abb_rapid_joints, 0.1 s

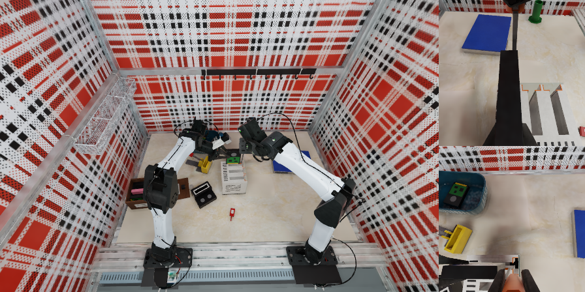R joints 42 104 111 -58 26 31, 391 -45 289, 71 8 -70, 6 -100 -6, 14. L joints -16 113 100 -51 55 58, 392 44 213, 2 -86 -51, -100 -4 2, 15. Camera -138 87 896, 65 -1 -76, -1 -100 0
T_ROB_R: MoveAbsJ [42.4,103.6,111.1,-58.1,25.7,31.5], vmax, fine, tool0;
T_ROB_R: g_MoveTo 14.0;
T_ROB_L: MoveAbsJ [-16.2,112.7,99.9,-51.1,54.7,57.9], vmax, fine, tool0;
T_ROB_L: g_MoveTo 15.1;

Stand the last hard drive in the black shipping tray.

T_ROB_R: MoveAbsJ [42.3,103.4,110.4,-57.7,26.6,30.8], vmax, fine, tool0;
T_ROB_R: g_MoveTo 0.0;
T_ROB_L: MoveAbsJ [-16.3,111.8,99.7,-50.5,54.9,57.6], vmax, fine, tool0;
T_ROB_L: g_MoveTo 0.0;
